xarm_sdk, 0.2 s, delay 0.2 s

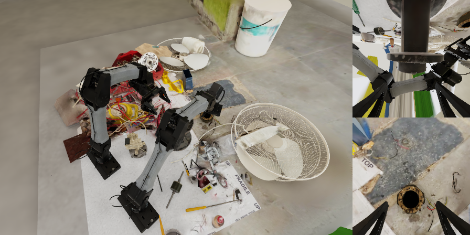R 587 -27 88, 48 24 -85, 45 -89 0, 94. L 337 77 220, 12 -94 -32, 99 14 -2, 94. Camera -5 -392 893, 41 44 -80, 73 -68 0
right.set_servo_cartesian([587.4, -27.1, 87.9, 179.9, -32.2, 26.7])
right.set_gripper_position(845)
left.set_servo_cartesian([336.7, 76.8, 220.2, -175.9, 71.2, 101.7])
left.set_gripper_position(846)

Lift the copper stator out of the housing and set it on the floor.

right.set_servo_cartesian([586.2, -27.9, 107.3, 179.7, -33.2, 26.3])
right.set_gripper_position(850)
left.set_servo_cartesian([337.9, 76.5, 221.7, -176.3, 71.7, 101.4])
left.set_gripper_position(850)
